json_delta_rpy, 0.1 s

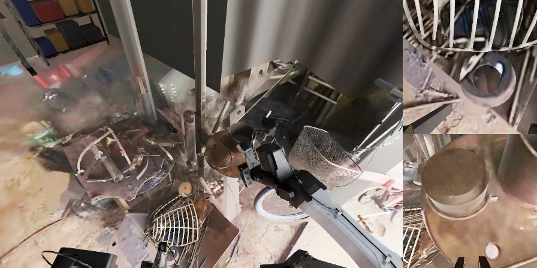R 302 -166 1058, 66 36 -66, 47 -88 0, 13. L 65 148 749, 55 -1 -83, -14 -99 -8, 92. Camera -74 -1 1665, 67 -3 -74, -5 -100 0

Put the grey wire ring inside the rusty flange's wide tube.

{"right": {"grip": 0.13}, "left": {"position": {"x": -0.1, "y": 0.0, "z": 0.5}}}
